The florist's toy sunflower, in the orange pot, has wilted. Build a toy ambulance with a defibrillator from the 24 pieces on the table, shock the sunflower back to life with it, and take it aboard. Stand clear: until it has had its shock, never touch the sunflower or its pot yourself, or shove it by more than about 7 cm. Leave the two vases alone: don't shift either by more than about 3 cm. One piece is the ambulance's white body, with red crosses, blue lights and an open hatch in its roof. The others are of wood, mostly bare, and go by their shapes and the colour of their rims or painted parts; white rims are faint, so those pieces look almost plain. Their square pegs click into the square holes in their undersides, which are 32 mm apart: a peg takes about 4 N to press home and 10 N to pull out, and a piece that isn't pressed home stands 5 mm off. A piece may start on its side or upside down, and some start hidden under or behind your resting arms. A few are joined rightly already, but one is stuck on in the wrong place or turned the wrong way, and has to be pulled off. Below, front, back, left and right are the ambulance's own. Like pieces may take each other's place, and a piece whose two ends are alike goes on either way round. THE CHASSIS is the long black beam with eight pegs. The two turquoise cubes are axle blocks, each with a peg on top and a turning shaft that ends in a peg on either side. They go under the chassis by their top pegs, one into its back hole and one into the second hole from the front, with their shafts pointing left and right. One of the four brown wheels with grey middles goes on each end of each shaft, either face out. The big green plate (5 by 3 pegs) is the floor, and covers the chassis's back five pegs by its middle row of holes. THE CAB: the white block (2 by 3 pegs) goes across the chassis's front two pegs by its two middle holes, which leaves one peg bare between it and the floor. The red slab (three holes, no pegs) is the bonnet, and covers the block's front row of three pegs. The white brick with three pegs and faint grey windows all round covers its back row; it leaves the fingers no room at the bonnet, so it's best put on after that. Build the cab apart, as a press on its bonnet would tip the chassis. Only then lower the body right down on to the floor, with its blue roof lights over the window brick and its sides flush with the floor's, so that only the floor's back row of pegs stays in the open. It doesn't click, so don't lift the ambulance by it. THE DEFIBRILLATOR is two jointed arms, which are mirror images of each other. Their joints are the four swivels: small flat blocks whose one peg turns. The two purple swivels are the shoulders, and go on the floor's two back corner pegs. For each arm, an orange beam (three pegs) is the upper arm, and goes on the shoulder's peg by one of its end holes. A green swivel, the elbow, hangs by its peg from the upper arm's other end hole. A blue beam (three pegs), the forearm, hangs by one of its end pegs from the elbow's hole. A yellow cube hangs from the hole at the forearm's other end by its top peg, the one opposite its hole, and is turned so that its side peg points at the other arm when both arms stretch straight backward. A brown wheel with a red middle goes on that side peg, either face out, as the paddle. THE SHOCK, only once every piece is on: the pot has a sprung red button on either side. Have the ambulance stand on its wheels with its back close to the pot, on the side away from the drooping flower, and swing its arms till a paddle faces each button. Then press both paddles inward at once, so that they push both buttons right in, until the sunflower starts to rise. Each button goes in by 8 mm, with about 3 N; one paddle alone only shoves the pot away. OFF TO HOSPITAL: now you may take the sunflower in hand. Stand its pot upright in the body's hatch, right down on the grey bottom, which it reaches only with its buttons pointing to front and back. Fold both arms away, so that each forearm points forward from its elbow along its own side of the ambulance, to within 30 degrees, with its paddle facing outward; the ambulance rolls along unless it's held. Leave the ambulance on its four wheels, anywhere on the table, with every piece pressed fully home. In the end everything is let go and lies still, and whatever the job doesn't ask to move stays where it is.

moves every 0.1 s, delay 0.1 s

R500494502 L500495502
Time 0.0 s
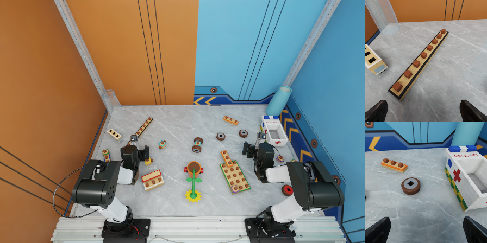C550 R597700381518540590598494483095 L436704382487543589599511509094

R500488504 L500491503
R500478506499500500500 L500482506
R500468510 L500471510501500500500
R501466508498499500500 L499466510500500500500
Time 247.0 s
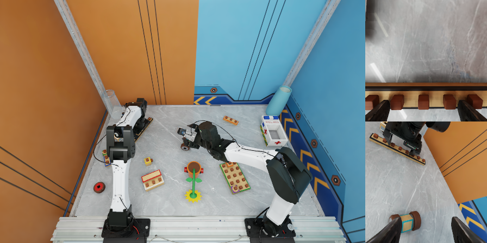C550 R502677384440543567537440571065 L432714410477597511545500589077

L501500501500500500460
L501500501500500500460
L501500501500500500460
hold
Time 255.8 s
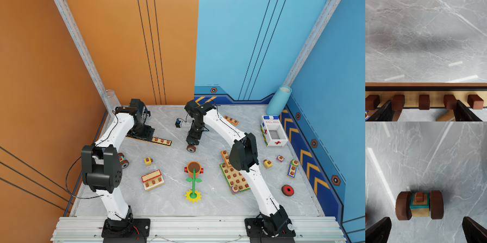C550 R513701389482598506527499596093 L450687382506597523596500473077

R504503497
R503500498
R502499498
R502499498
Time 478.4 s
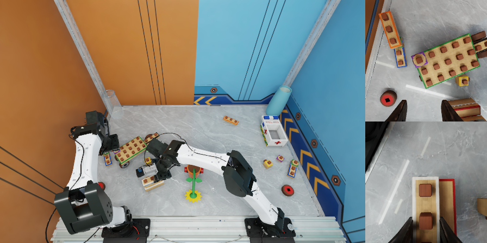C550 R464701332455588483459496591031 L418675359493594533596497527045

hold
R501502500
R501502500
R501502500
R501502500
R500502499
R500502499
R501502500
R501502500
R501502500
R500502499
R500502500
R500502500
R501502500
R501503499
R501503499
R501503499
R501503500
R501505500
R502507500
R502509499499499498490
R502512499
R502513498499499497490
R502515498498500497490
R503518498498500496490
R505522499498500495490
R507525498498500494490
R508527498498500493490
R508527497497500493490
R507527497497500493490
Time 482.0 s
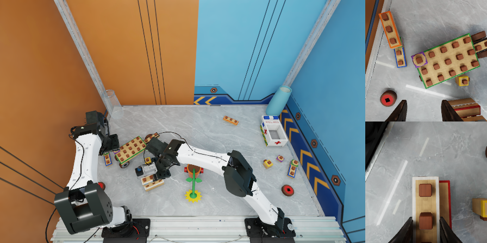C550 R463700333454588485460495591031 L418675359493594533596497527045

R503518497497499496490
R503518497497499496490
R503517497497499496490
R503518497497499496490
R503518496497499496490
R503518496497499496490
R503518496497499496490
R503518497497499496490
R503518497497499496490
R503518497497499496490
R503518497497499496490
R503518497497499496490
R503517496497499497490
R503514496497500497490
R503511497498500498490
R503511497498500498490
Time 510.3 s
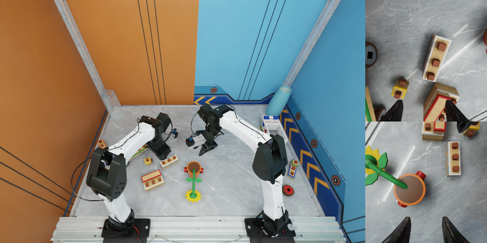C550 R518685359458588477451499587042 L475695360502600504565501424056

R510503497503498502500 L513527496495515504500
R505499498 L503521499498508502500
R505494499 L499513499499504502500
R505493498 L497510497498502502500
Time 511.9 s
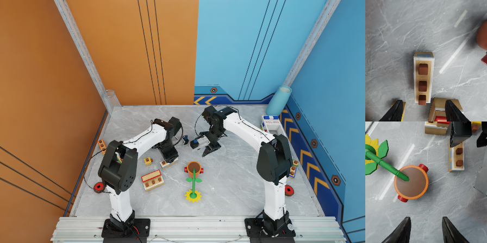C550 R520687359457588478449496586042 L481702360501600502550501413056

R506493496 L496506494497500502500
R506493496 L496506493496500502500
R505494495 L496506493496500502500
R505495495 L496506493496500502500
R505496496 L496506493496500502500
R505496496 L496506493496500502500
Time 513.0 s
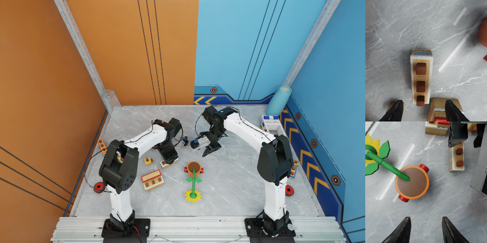C550 R520687359457588478449496586042 L481703359500600499550500413056

R504495496
R505495496 L500508501499501501500
R505495496 L500514503
R505495496 L500516504
R505495496 L500515505500502500500
R505496496 L501511507
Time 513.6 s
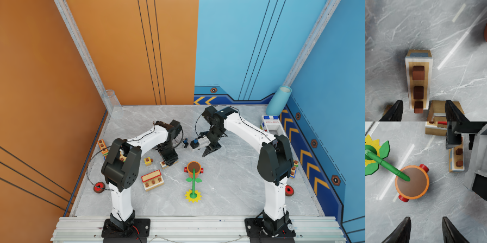C550 R520687358457588478449496586042 L480708358497600496549497413056

R504496497 L501509507
R503498498 L500509507
R503500498 L500507506
R503500498 L500507506
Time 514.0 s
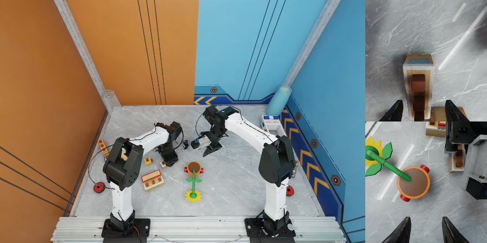C550 R521686358457588479448495586042 L481711359498600496548498412056

R502500498 L500507505
R503500498 L500508505
R503500498 L500506505
R503500498 L500503505
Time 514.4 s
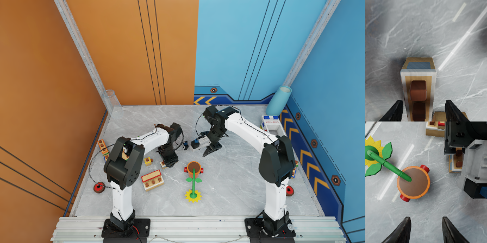C550 R521686358457588479448495586042 L481713359498600496548498412056

R503500498 L500500505
R503500498 L499500504
R503500498 L499500504
R502500498 L499500504
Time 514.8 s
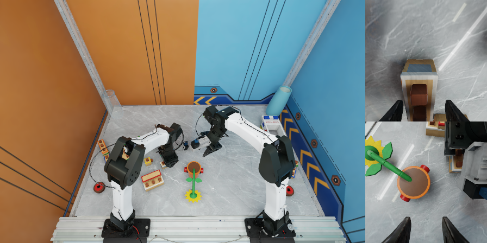C550 R521686358457588479448495586042 L481713359498600496548498412056

R502500499 L499500504
L499499504
L499499504501500500460
L499499504501500500460
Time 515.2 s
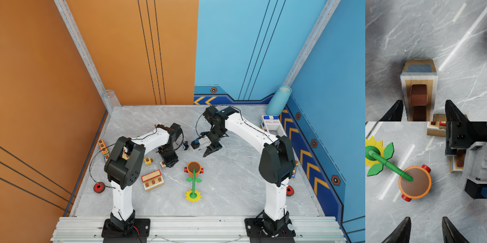C550 R521686358457588478448496586042 L481713359498600497548498412047

L499499504501500500463
L500499504501500500470
L500499504501500500470
L500499504501500500470
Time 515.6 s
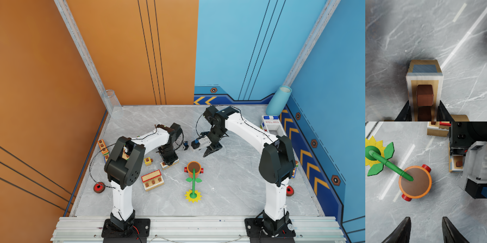C550 R521686357457588478449496586042 L481714359498600497548498412031

L500499504
L500499504
L500499504
L500499504
L500499504
L500499504
L500499503
L500500503
L500500502
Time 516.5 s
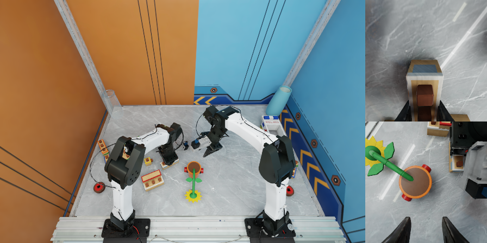C550 R521686357457588478449496586042 L481713360498600496548498412031

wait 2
L500492501
L500485501
L501473502
L502463500
L500451496
L497443492
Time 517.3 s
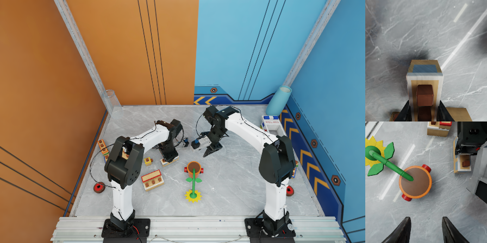C550 R521686357457588478449496586042 L481707362498600498548499412031

L489448478500501499490
L481455466501502499490
L477466458500503500490
L475479454499504500490
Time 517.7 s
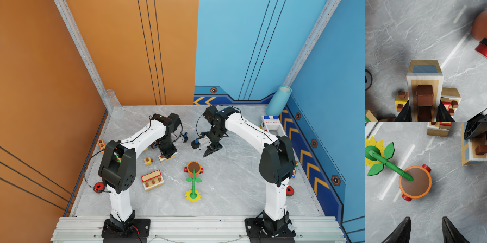C550 R521686357457588478449496586042 L478694357498600499547500412031

L475489454498504500490
L475494455499505500490
L476493456500505499490
L478493459501505499490
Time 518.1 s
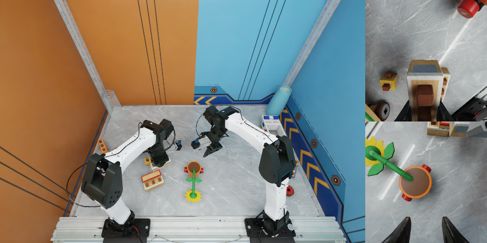C550 R521686357457588478449496586042 L471692346497600497544499410031

L480494463501504499490
L485495471501503499490
L488502477
L490508481500502500490
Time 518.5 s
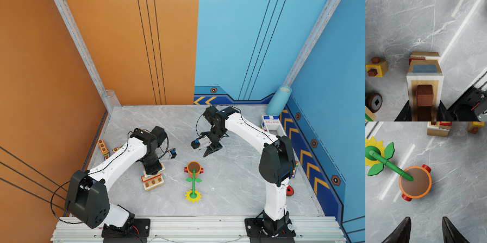C550 R521686357457588478449496586042 L465691336498600499541500409031

L492511483
L494509487
L496506491502502498490
L498504493502502498490
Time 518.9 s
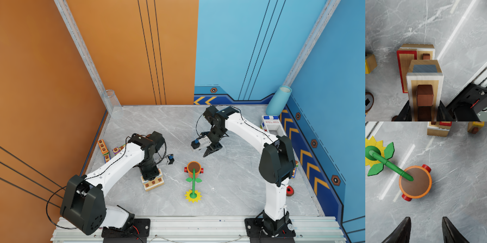C550 R521686357457588478449496586042 L462694331497600497540498409031

L499504495502502498490
L500506496
L500508496
L500507496
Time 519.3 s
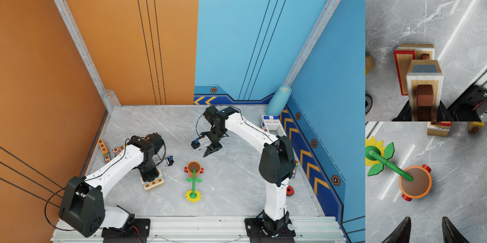C550 R521686357457588478449496586042 L462696331497600497539499408031

L500504496
L500501497
L500500496
L500500496
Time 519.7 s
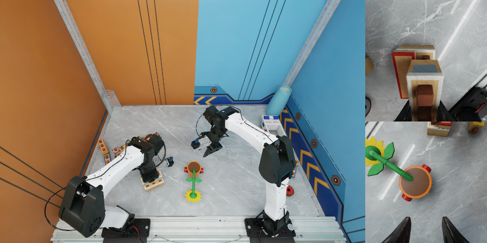C550 R521686357457588478449496586042 L462697331497600497539499408031

L500499495
L500499495
L500499495
L500499495
L499500495
L500499495
L500499495
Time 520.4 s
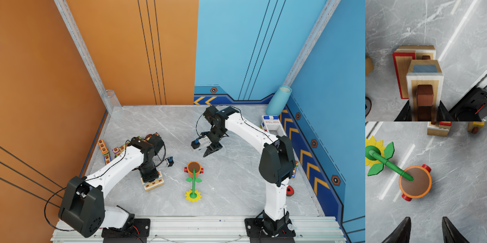C550 R521686357457588478449496586042 L462698331497600498539499408031

L500499496
L500499496
L500500496
L500500496
L500500496
L500499496
L500499496
L501499497
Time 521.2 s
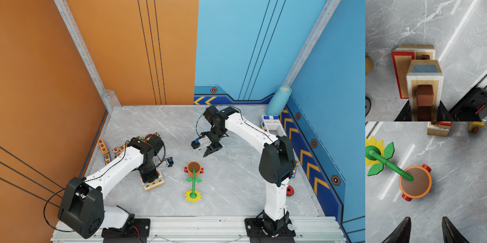C550 R521686357457588478449496586041 L462697331498600499539500408031

L501500497
L500500497
L500500496
L500500496
L500500496
L501500497
L502503497500500500490
L504506497
L504507497
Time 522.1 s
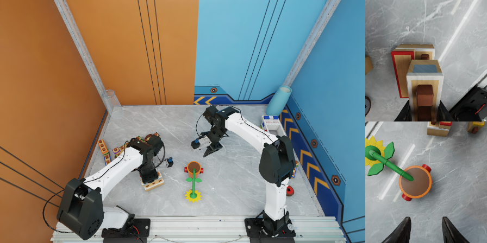C550 R521686357457588478449496586041 L462698330498600498539500408031

L504508498500500501490
L504508500
L503508500
L501509500
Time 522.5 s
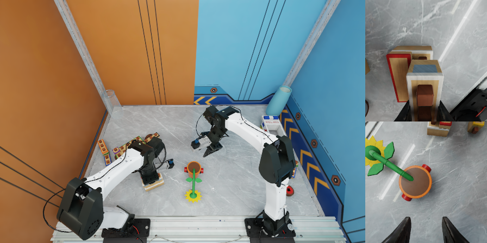C550 R521686357457588478449496586041 L463700330498600499538500408031

L501510500
L501508500
L501505500
L501503500
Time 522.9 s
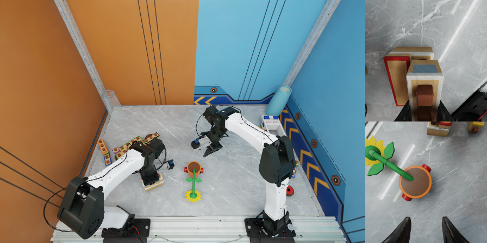C550 R521686357457588478449496586041 L462701330497600499538500408031

L501503500
L501503500
L501503499
L500503499
L500503499
L500503499
L500503499
L500503499
L500503499
L501502499
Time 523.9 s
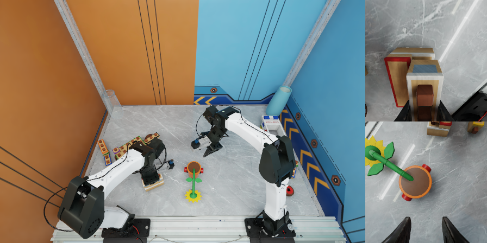C550 R521686358457588478449496586041 L462702330497600499539500408031

hold
hold
hold
hold
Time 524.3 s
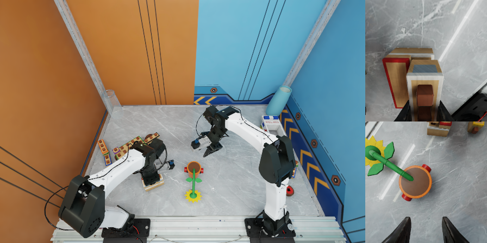C550 R521686358457588478449496586041 L463702330497600499539500408031

L500500502501500500490
L500500504502500500490
L500500503
L500500502
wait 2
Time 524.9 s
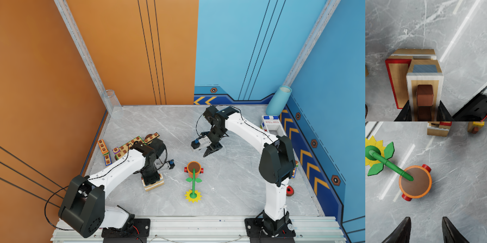C550 R521686358457588478449496586041 L463702331497600500539501408031

hold
hold
hold
L500500501
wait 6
L500501501
L500503500499501500490
L499504500498501501490
L499505499497501501490
L499506498497501501490
L499507498497501501490
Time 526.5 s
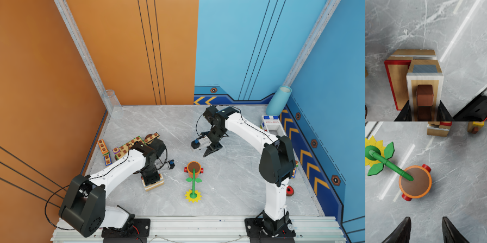C550 R521686358457588478449496586041 L463703331496600500539501408031

L499508497497501501490
L499508497497501501490
L499508498497501501490
L500508498497501501490
L500506499497501501490
L501504500
L501504500
L501504500
L500504500
L500504500
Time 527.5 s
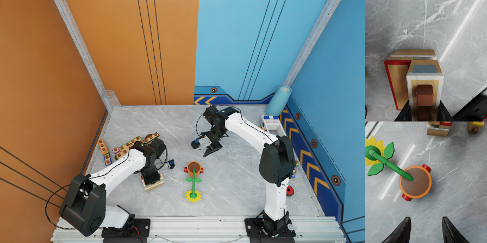C550 R521686358457588478449496586041 L463703331496600499539501408031

L501504500
L501504500
L501504500
L501504500
L501498501501501499490
L501493502504500498490
L501495501504501498490
L500498500503501499490
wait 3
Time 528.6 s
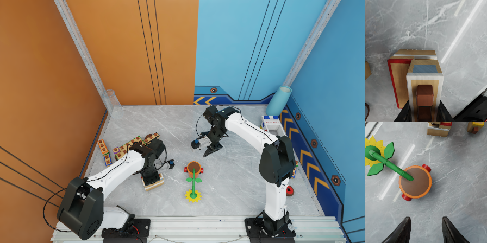C550 R521686358457588478449496586041 L463702331498600502539503408031

hold
hold
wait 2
L501498501
hold
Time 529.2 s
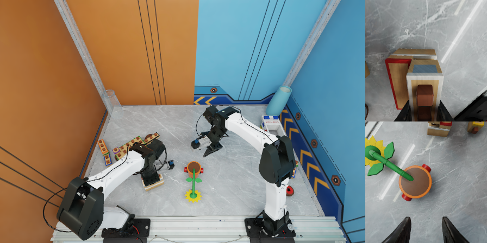C550 R521686358457588478449496586041 L463702331497600502539503408031

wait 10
L501499501
hold
hold
hold
L500501500499500501490
L500503499
L499504499498500501490
L499506499497500502490
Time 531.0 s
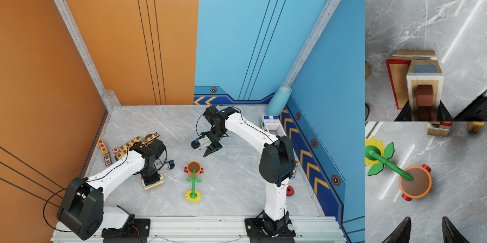C550 R521686358457588478449496586041 L463702331497600502538503408031

L498508498496499502490
L498508498497499502490
L498508498497499502490
L498508498497499502490
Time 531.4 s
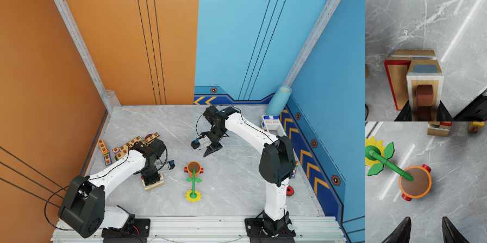C550 R521686358457588478449496586041 L463703331496600501538502408031

L498508498497499502490
L498508498
L499506499498500501490
L499504501
L499504500
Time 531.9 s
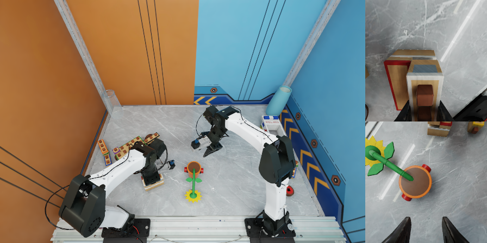C550 R521686358457588478449496586041 L463703331496600500538502408031

L499504500
L499504499
L499504499
L499504499
L499504500
L499504500
L499504499
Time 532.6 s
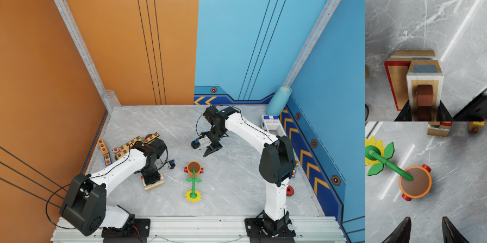C550 R521686358457588478449496586041 L463703331496600499538501408031

L499504499
L499504499
L500498500502500499490
L501493502504500497490
L500495501504500498490
L499498500503501498490
hold
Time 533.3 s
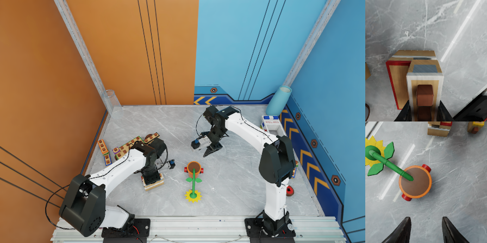C550 R521686358457588478449496586041 L463702332497600501538502408031

hold
L499501499
L499501499
hold
